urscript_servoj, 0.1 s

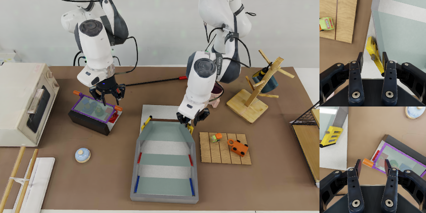R joints 24 1 -4 -114 -2 121 16, 548 -202 190, 8 1 -100, 10 -100 0, 50. L joints -66 27 43 -97 -20 118 -22, 601 140 104, 0 0 -100, 17 -99 0, 38. Camera 1060 -9 886, -58 1 -82, 1 100 1
servoj([0.4168, 0.0168, -0.0776, -1.9873, -0.0318, 2.1202, 0.2804]) # right
rq_move(109) # right
servoj([-1.1518, 0.4786, 0.7478, -1.6917, -0.3462, 2.0551, -0.3914]) # left
rq_move(143) # left

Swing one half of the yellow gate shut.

rq_move(111) # right
servoj([-1.1509, 0.4874, 0.7507, -1.6793, -0.3477, 2.0472, -0.3919]) # left
rq_move(144) # left
